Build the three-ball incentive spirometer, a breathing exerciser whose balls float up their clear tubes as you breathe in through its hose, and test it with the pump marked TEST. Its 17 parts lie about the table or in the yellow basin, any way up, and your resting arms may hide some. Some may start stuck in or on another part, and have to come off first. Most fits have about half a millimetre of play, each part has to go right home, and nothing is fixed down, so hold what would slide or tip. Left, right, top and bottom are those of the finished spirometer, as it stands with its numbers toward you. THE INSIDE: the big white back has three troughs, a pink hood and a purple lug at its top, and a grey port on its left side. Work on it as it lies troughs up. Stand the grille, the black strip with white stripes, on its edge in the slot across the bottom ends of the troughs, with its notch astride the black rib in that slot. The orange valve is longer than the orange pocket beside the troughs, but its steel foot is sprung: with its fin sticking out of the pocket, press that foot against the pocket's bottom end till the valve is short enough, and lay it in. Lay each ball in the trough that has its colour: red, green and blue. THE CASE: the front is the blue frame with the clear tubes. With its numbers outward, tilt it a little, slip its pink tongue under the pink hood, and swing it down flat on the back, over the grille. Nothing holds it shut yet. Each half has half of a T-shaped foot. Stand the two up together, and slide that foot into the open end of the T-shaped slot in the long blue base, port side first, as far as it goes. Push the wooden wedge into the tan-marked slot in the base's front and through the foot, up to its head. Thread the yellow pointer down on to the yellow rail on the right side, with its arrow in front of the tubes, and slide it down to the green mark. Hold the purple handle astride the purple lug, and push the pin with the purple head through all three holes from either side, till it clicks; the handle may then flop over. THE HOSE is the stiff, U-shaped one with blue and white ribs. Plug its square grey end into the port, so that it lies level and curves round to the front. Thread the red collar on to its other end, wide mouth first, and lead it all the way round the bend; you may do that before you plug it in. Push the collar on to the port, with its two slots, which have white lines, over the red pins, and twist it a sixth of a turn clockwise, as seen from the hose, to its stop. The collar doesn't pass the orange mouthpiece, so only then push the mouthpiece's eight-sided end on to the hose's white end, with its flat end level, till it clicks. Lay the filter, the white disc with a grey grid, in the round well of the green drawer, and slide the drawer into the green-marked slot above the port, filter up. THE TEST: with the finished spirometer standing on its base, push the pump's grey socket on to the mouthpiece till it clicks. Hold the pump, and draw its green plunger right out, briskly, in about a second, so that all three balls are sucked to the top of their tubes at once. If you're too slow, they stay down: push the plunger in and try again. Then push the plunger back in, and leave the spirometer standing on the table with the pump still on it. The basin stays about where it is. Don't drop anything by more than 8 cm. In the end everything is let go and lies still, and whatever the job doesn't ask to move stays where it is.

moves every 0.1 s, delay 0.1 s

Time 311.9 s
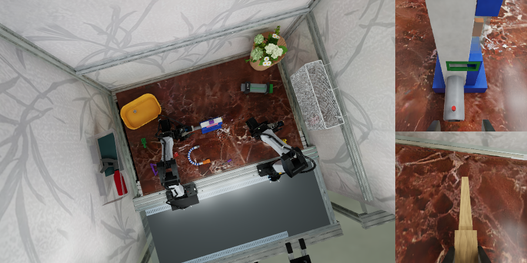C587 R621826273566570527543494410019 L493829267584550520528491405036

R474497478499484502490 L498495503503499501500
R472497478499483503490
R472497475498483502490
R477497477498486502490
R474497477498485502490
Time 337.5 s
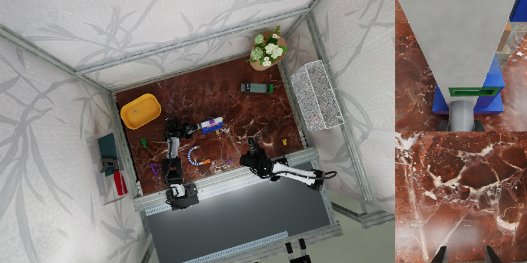C587 R584808238510591540592476532035 L502833271584549523530493405022

R549506481485492490500
R551509481484491491500
R559509482483492493500
R545507481485491493500
R541510481485488494500
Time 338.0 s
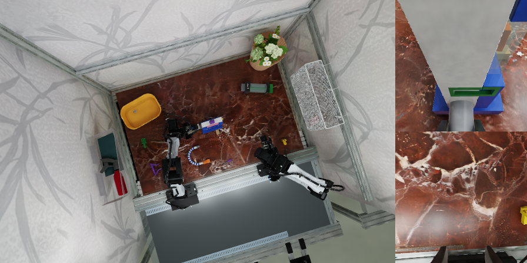C587 R602808238510595531593479532035 L502833271584549523530493405022

R541513482484486496500
R549516484484488499500
R532512482486484500500
R523514483488479503500
R520518487488476506500
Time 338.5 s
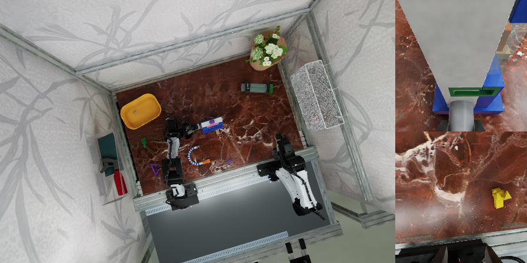C587 R620810237513596523594480529035 L502833271584549523530494405022

R530520491490482508500
R515515493493478508500
R508517501496474510500
R509520506499476512500
R516522506500483513500
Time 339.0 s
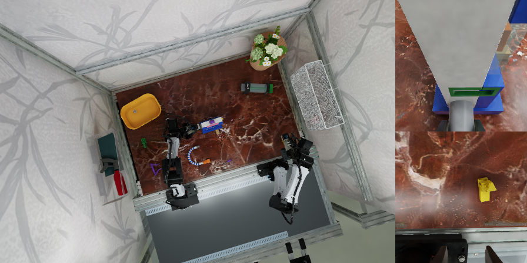C587 R635815236509599514593486535035 L502833271584549523530494405022

R508517507502484511500
R501515510504484510500
R496514511505486509500
R494515509504489510500
R493514507503492510500
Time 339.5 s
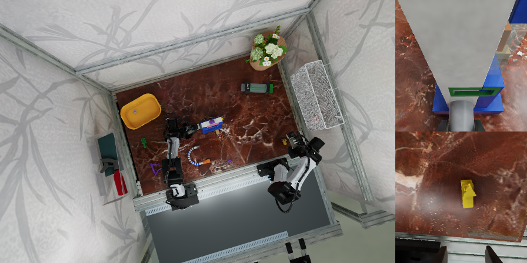C587 R644822239502599514590492542035 L502833271584549523530494405022

R491512506503493509500
R490510505503494509500
R488509503502494509500
R487509502502495510500
R486509501501495510500
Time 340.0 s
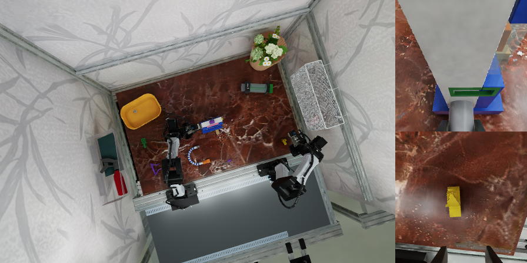C587 R648825243500599517589492545035 L502833271584549523530494405022

R486509501501496510500
R484507499501496509500
R482505497501496509500
R480503496500496509500
R479503496500496509500
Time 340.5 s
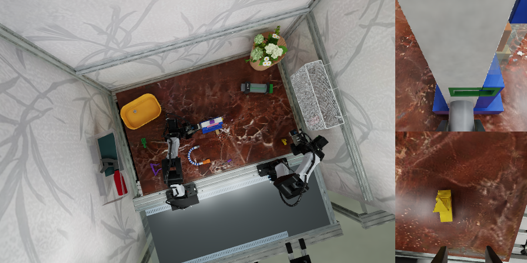C587 R650827244500598519589491545035 L502833271584549523530494405022

R479503496500496510500
R479503495500496510500
R481502496499496509500
R485502495499497507500
R490501496499498504500
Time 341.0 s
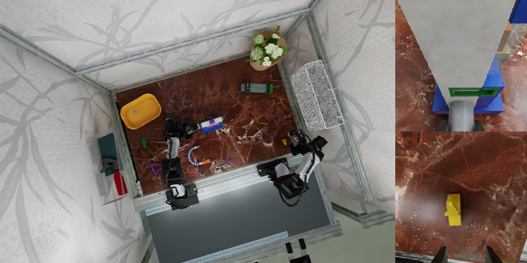C587 R647827244494598520588496547035 L502833271584549523530494405022

R494501498
R498500499
hold
hold
hold
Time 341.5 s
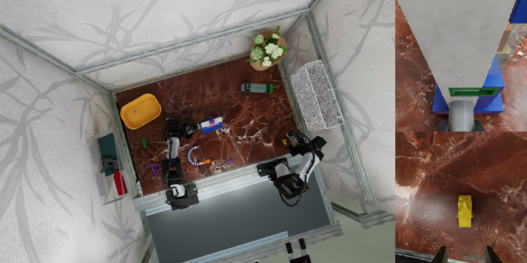C587 R644827243491598519588499548035 L502833271584549523530494405022

hold
hold
R502499500
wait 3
R500508502
R498517504
R498516504
R499517505
R501516506
R500519505501501499500
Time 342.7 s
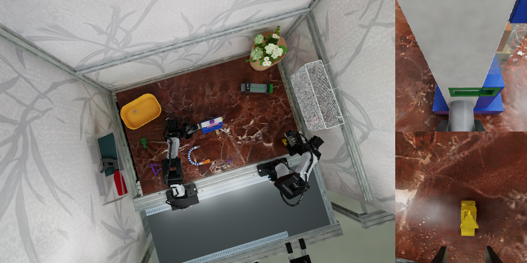C587 R643832243491598519587499549035 L502833271584550523530494405022

R501514504
R502511505
R503510506
R501511504
R500512503
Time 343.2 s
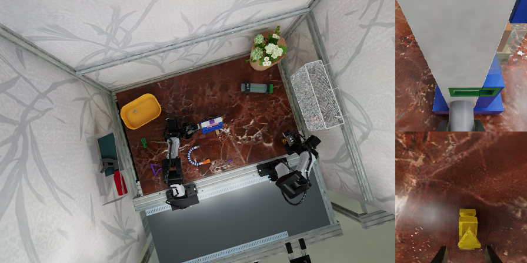C587 R643836244491598520587498550035 L502833271584550523530494405022

R500511504
R500511504
R501509503
R501506502
R501504502
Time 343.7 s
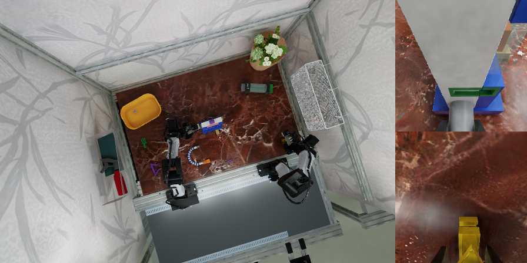C587 R642839245491598520587498550035 L502833271584550523530494405022

R500503501
R500503500
R499504500
R499503499
R500502499
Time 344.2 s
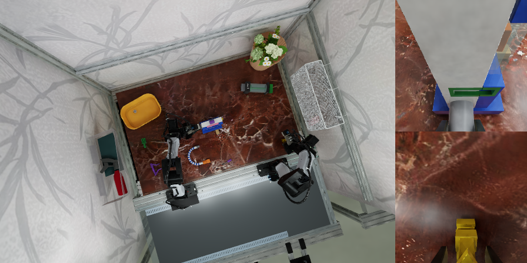C587 R643840246492598520587497549035 L502833271584550523530494405022

hold
R501500500500500499474
R501500500500500499474
R501500500500500499486
R500500500500500500495
